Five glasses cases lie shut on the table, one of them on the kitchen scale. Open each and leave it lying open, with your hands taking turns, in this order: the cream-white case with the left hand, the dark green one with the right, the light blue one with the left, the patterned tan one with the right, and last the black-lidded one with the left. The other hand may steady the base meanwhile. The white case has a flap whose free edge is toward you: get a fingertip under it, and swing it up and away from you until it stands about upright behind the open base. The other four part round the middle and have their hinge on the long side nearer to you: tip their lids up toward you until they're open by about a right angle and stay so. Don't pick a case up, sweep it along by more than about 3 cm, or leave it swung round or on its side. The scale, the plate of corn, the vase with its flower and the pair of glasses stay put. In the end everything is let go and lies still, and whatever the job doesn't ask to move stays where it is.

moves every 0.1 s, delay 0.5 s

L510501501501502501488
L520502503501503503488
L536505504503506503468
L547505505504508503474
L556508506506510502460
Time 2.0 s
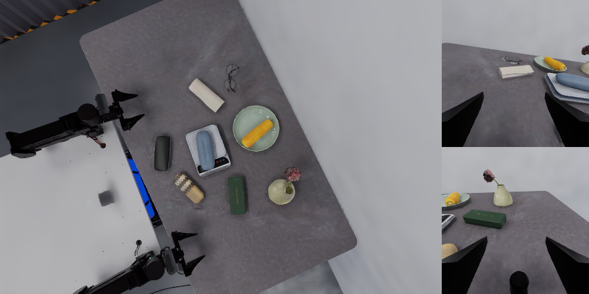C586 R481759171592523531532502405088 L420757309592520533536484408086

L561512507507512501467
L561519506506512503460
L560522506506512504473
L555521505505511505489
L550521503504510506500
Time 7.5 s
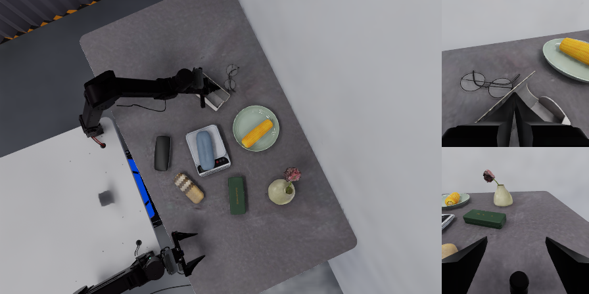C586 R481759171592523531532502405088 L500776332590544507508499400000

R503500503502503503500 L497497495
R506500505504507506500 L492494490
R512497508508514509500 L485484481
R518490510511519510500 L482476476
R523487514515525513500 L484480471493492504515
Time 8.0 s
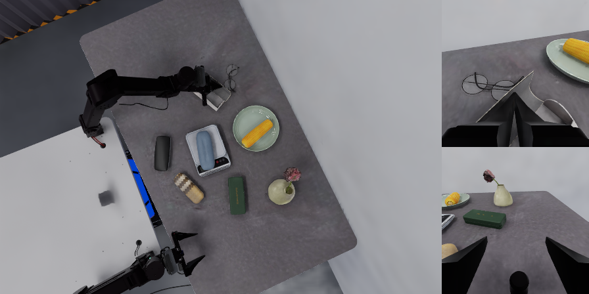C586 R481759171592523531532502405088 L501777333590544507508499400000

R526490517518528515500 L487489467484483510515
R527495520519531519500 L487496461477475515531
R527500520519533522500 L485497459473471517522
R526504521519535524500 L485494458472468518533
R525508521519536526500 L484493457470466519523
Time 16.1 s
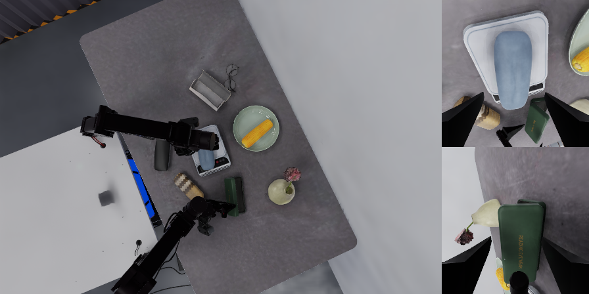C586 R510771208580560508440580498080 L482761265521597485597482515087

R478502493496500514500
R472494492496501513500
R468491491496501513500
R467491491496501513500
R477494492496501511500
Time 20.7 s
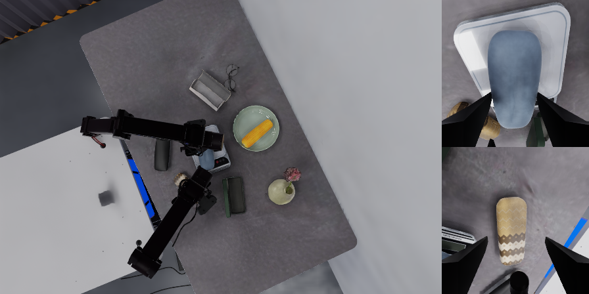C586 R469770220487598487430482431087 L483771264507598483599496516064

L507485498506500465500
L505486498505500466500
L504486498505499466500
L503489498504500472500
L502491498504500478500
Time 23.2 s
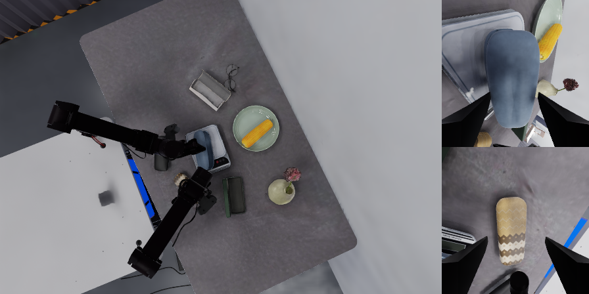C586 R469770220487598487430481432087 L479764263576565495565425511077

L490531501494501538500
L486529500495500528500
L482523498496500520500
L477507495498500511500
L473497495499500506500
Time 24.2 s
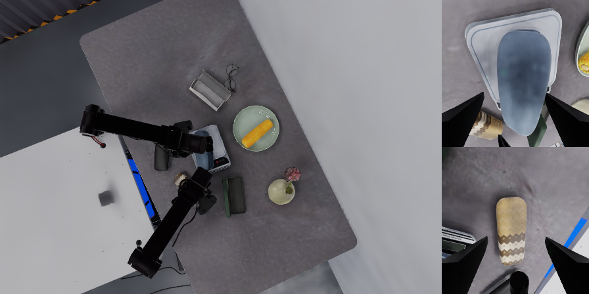C586 R469770220487598487430481432087 L475765263528595487595474516087

L471502495500499504500
L479503497500499504500
L487504499500499503500
L494503501500499503500
L497501501500499503500
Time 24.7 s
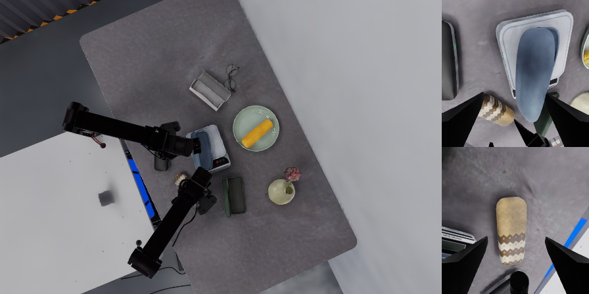C586 R469770220487598487430481432087 L465761261529595486595474516087

L496489500500499503500
L494481501500500504500
L493488501500500504500
L492499501500500504500
L492505501500499504500
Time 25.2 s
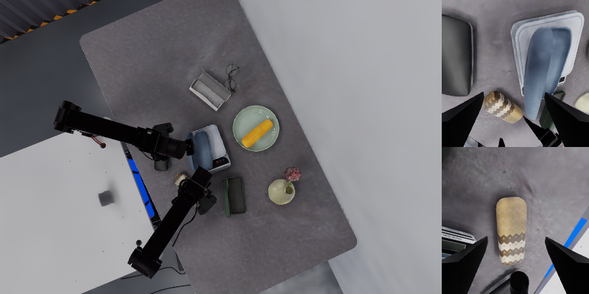C586 R469770220487598487430481432087 L461759260529595486595474516087

L493505500500499504500
L494505500500500504500
L494505500500500504500
L495504500
L497502499
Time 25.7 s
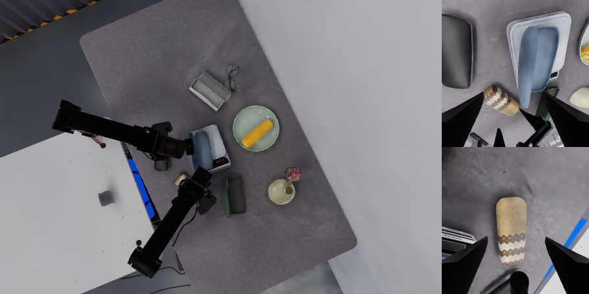C586 R469770220487598487430481432087 L461754260529595486595474516087

L498502499
hold
hold
hold
hold
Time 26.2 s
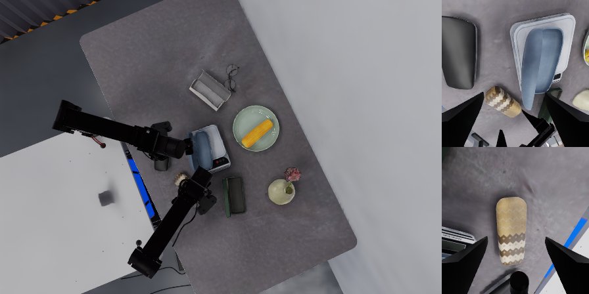C586 R469770220487598487430481432087 L460755260526596486596476516087

R502509500 L490501501502502502500
R503518500 L479503501503504503500
R503524500500499500494 L467514502506508506500
R502524500500499499494 L463523503508510507500
R501518500500499499488 L461530505510511508500
R501513500500500499491 L463530505510512507500
R501508500500500499494 L471520504508510505500
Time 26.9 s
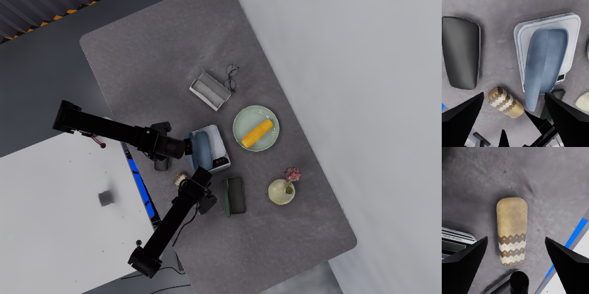C586 R469774220486598487430481432086 L454757260521597487597480513087

R501505500 L477511503506507503500
R501503500500500499488 L489502503503504500500
R501502499500500499494 L496499502
R501502499499500500488 L501498502
R501501499499500500488 L501498502
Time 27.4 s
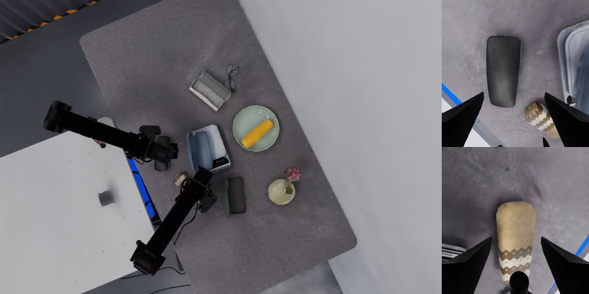C586 R469780220486598487430481431073 L436770261506600497600494496087

R500501499500500500488 L501498502
R501500499500500499488 L502498502
R501500500500500499488 L501499501
R501500500500500499494
R501500500500500499494
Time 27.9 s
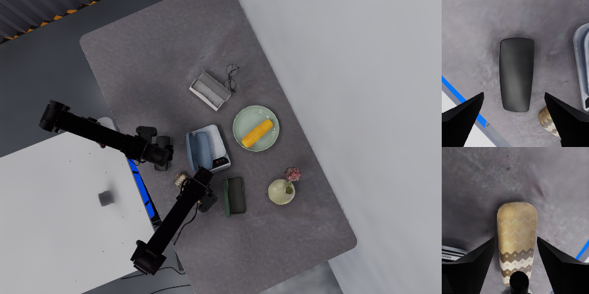C586 R469781220486598487430481431056 L434770261505600498600495493087

R501500500500500499494
R502497501504500495504
R503493502508500491500
R502490501514500486500
R500490502518500483500
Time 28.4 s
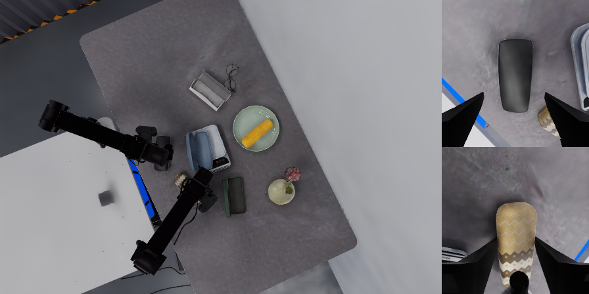C586 R469781220486598487430481431055 L435770261507600499600493493087

R499490502520500482500
R499492504521500481500
R499492504521500481500
R500492504521500480500
R500492504522500480500
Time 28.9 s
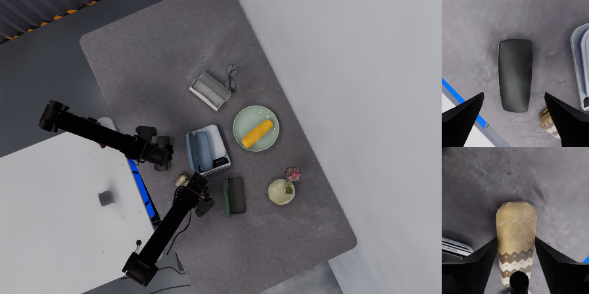C586 R469779218502600501429502430055 L434770261507600499600493493087

R500492504522500480500
R500491504522499480500
R499492504521499480500
R498493503517499484500
R498494503514499487500
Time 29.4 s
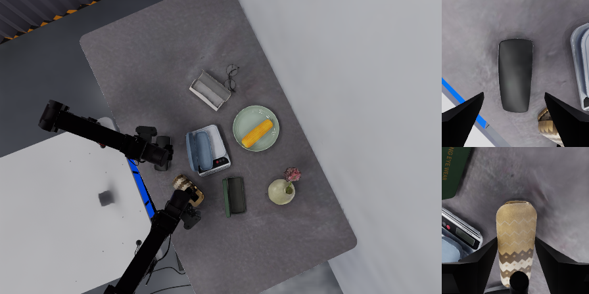C586 R467777216534589532437546438055 L434770261507600499600493493087

R499494504509499493500
R500494505505499497500
R500495505503499499500
R500495505503499499500
R500495505503499499500
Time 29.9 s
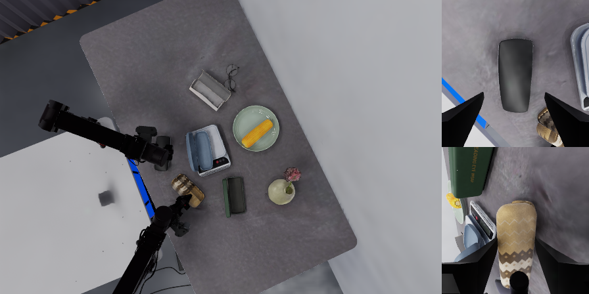C586 R466776214552569551451573452055 L434770261507600499600493493087

R500495505503499499500
R500496504
R500497503
R499498502
hold
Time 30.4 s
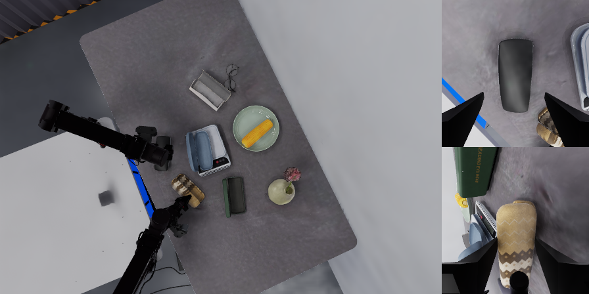C586 R466776215554566552452575454055 L434770261507600499600493493087

hold
R498499499500499500514
R497497498500499500514
R495495495494499505509
R494495493489500509500
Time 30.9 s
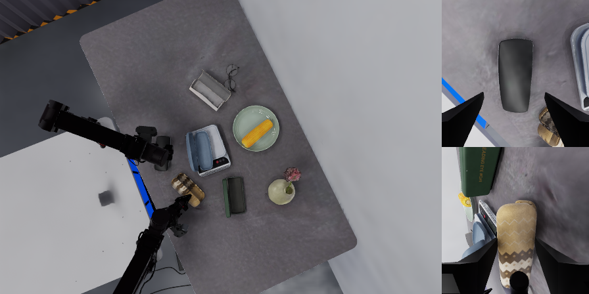C586 R466775215554565554453576455055 L434770261507600499600493493087

R494501492480500518520
R495510490473501525520
R497518492472500526512
R498522493473500524500
R495518490480500518500
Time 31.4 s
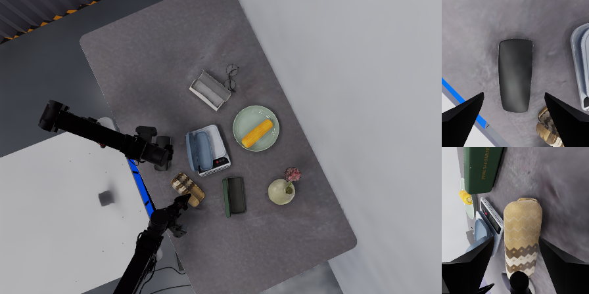C586 R464771216551568553451573452067 L434770261507600499600493493087

R491512487486500513500
R486503481491500507500
R483497479495500503500
R482495477497501501500
R482497476496501501500
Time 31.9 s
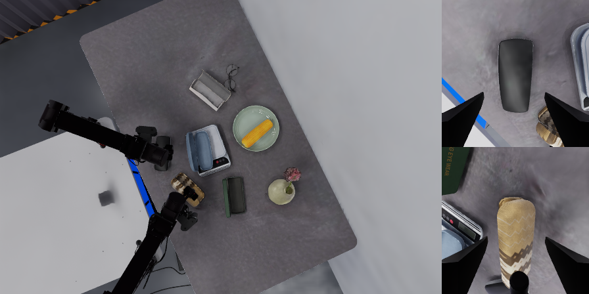C586 R464777216520595522432530433087 L434770261507600499600493493087

R488500481496502501500
R494502487496502501500
R499498492496502500500
R500492493496501500500
R500482493496501500500
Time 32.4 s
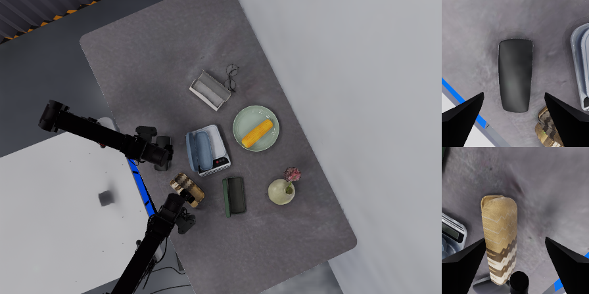C586 R457775209516597520432526431087 L434770261507600499600493493087

R500475493497501500500
R499484492496501500500
R499496491496501500500
R499502492496501501500
R500502493497501500500
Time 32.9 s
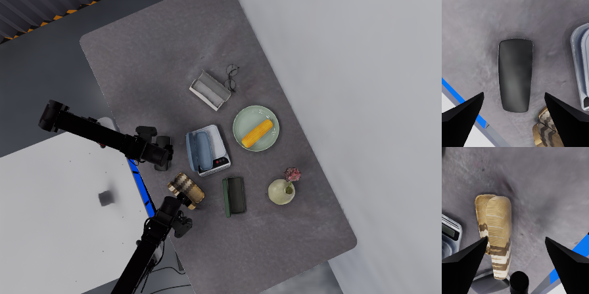C586 R456771208516597519431525432087 L434770261507600499600493493087

R499502493497501500500
R500501493497501500500
R500502494497501500500
R500501496
hold
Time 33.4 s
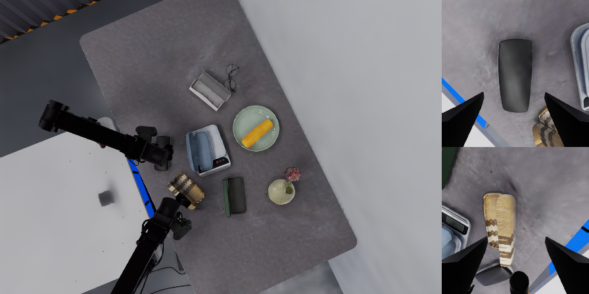C586 R456767208516597519432525431087 L434770261507600499600493493087

hold
hold
hold
R504495491 L502510500
R507489482 L504519500
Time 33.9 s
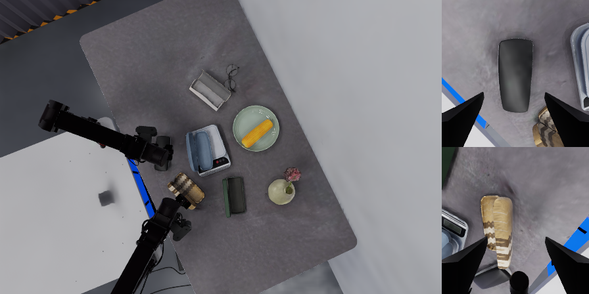C586 R456767207516597517431523431087 L434770261507600499600493493087

R510482471 L504525499500500500496
R511478466 L504524500
R510483469 L503518500500500500495
R508489476500497501500 L503514500
R503495488500497502500 L502508500
R500497497 L501505501
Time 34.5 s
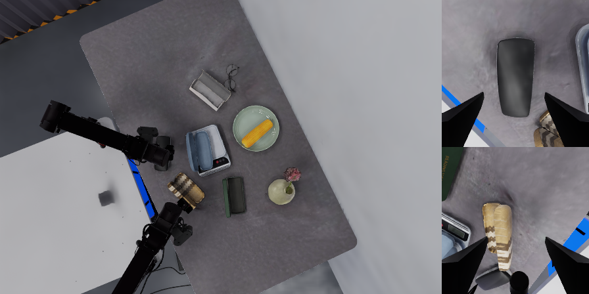C586 R459764200518597516430524433087 L435775261506600499600494493087

R499498503 L501503501500500500494
R499498503 L500502501500500500494
R499498503 L500502501500500500488
R500498502 L500501501500500500488
L501501501500500500488
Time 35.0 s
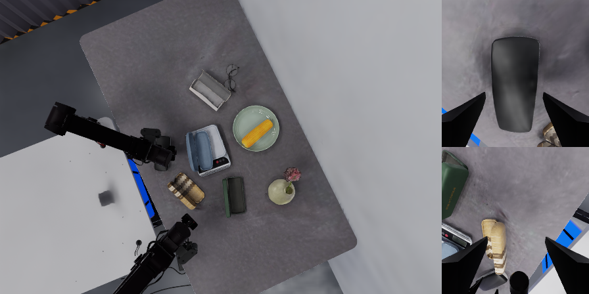C586 R463759190516597515430522432087 L436781261506600499600493493082

L500501500500500500488
L500500500500500500488
L500501500500500500491
L500501500500500500492
L500501500500500500494
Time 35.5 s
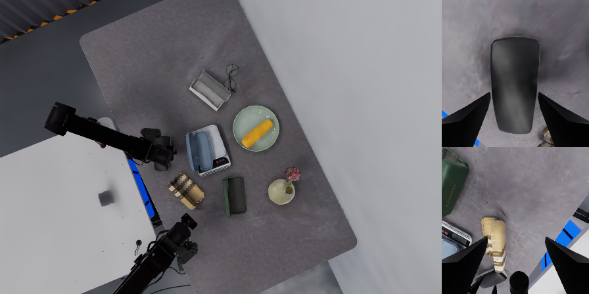C586 R463758190516597516431523432087 L436781261507600499600493493063

L501497500500500494494
L503493500499500487504
L503490500499500478500
L503488499498500472500
L503488498498500470500
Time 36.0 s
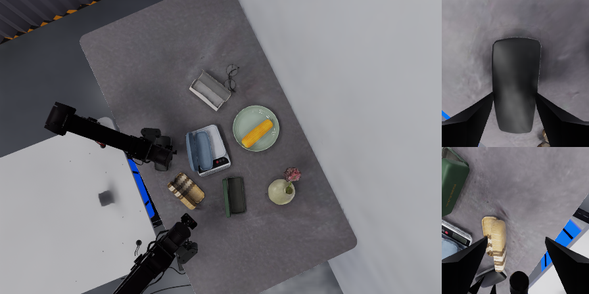C586 R463758190516597516431523432087 L436781261508600498599492493060

L503488498497499469500
L502489498497499469500
L501490498497499469500
L501491498497499474500
L500492499497499479500
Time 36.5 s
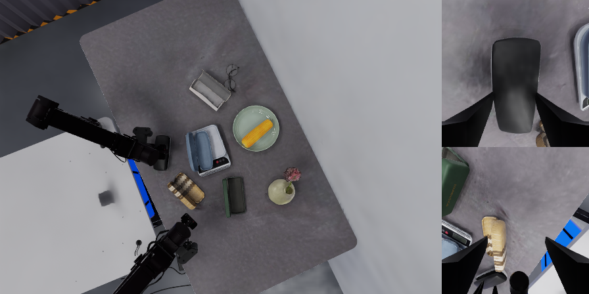C586 R463758190516597516431523432087 L433779262541591497591459492060

L502493499498499488500
L504493498498499494500
L504494498499499497500
L503495498
L502496499
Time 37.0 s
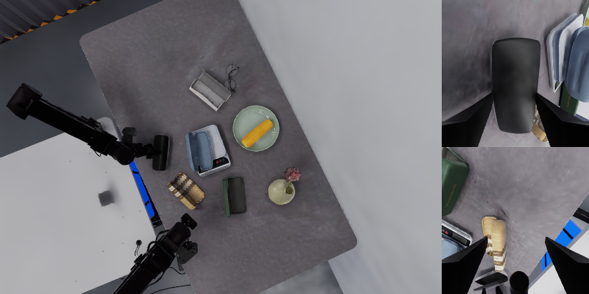C586 R463758190516597516431523432087 L431778262571570494570429494060

L502495499
L502496499
L502498499
hold
hold
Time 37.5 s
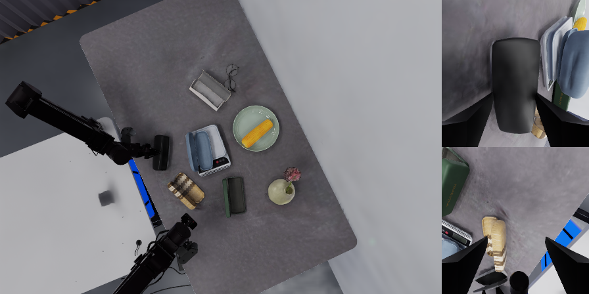C586 R463758190516597516431523432087 L431777262573568495568427495060

hold
L498498499500500500517
L496496500500500500517
L494494501500500507512
L491494502501500514500
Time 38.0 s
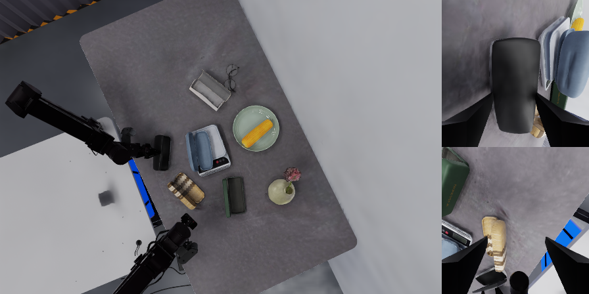C586 R463758190516597517431523432087 L432776262574567495567426495060

L491499501501501527513
L491507502502501537513
L494516501502501538508
L493522501503501536500
L490519501502501524500
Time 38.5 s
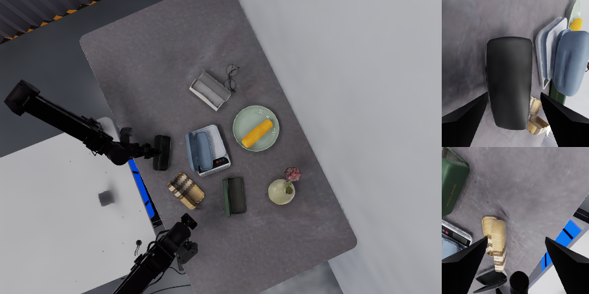C586 R463758190516597517431523432087 L431772261571571495571429496075

L486513502501501514500
L479504502500501507500
L476497502500501504500
L473493502500500503500
L473494503500499504500
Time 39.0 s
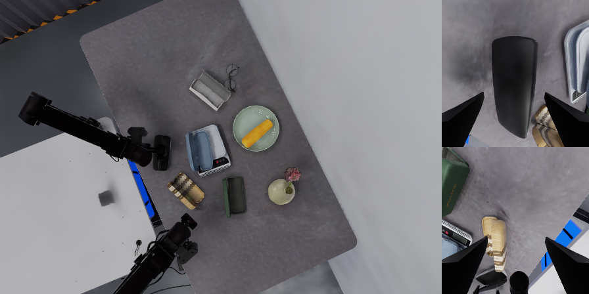C586 R463758190516597517431523432087 L432777261530595498595470494087

L472496504501499504500
L472498504501499503500
L479500504501499503500
L487502504
L494497503
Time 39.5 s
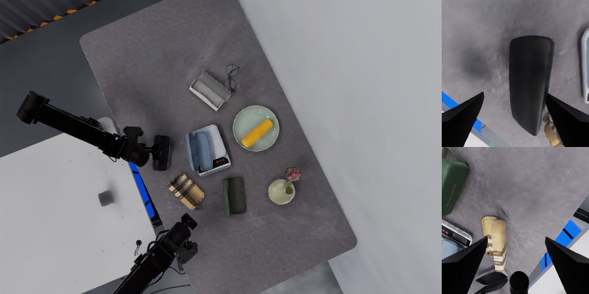C586 R463758190516597517431523432087 L423774262526596497596474493087

L496492502
L496482502
L495476503
L494485503
L494497503
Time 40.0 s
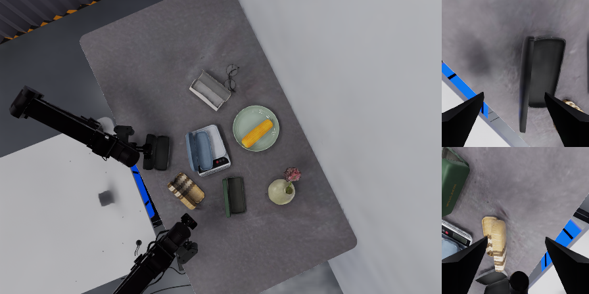C586 R463758190516597517431523432087 L417772262525597497597475494087

L494502503
L496502503
L496502502
L496502502
L497501502
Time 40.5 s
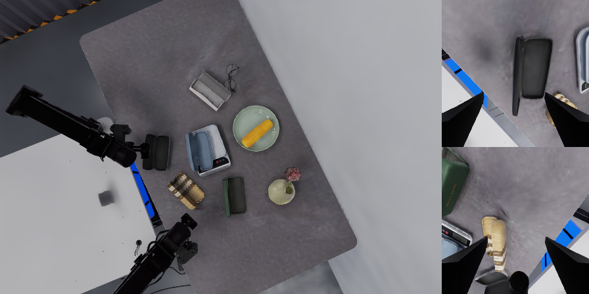C586 R463758190516597517431523432087 L417765262525597496596474494087

L498501501
hold
hold
hold
L496493507
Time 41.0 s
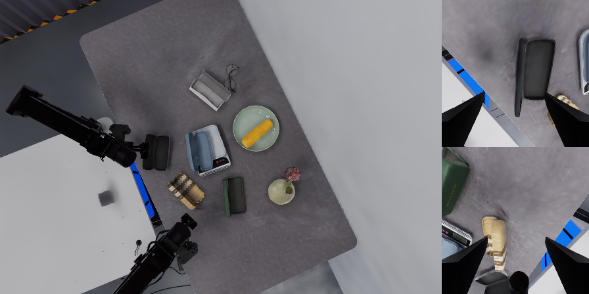C586 R463758190516597517431523432087 L417766263524597497597476494087

L492485515
L489473522
L487465524
L486472522
L486482520
L491492510
L497496502
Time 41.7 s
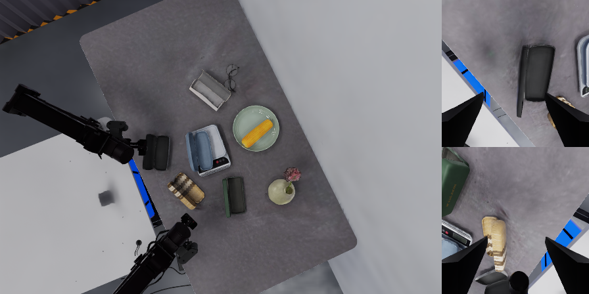C586 R463758190516597517431523432087 L414759269525597498597475495087

L500498498
L501498498
L501499498
hold
hold
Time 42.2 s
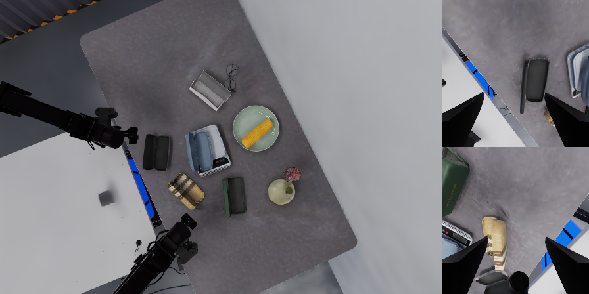C586 R463758190516597517431523432087 L410752275524597499597476494087

hold
hold
hold
hold
hold
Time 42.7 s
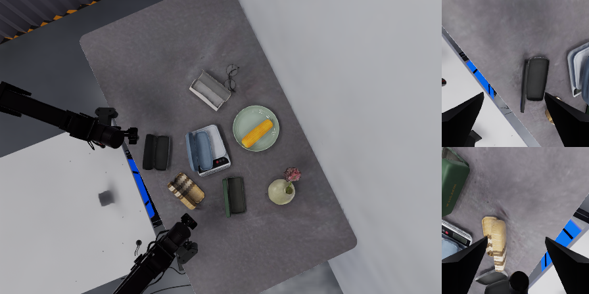C586 R463758190516597517431523432087 L410752275524597498597476494087

hold
hold
hold
hold
hold
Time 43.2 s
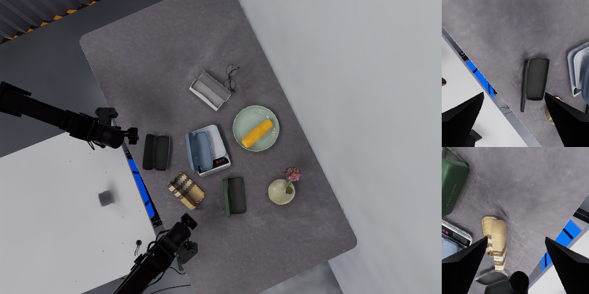C586 R463758190516597517431523432087 L410752275524597498597476494087

hold
hold
hold
hold
hold
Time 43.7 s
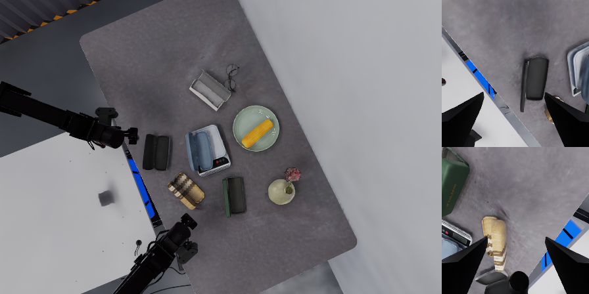C586 R463758190516597517431523432087 L410752275524597497597476494087

done
